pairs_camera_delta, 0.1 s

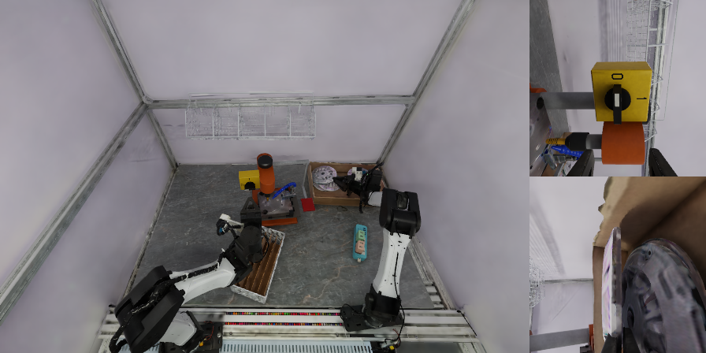R 350 14 1071, -70 -32 64, 29 69 67, 6. L -50 101 771, -8 -74 67, 0 -67 -74, 40. Camera 882, -2 -66 -75

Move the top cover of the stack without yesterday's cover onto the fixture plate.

R: position x=+3 y=+3 z=-14 rotation rx=-1.4 ry=-1.5 rz=+0.6 grip=-6 | L: rotation rx=+0.1 ry=+0.1 rz=-0.1 grip=+1
